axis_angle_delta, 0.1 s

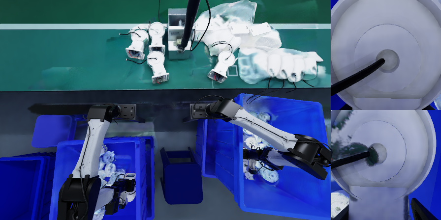R -288 -585 121, -22 -6 -97, 11 99 -9, 77. L -463 236 122, -24 -21 -95, -3 98 -21, 63. Camera -90 -5 961, 17 -1 -98, -1 -100 1

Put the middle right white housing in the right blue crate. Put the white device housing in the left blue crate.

right position: 0.4 1.8 -4.7; rotation: 0.97 0.14 -0.18 3.1; gripper: 3.5
left position: 0.8 -0.6 -4.8; rotation: -0.89 -0.44 -0.10 1.2; gripper: 2.2
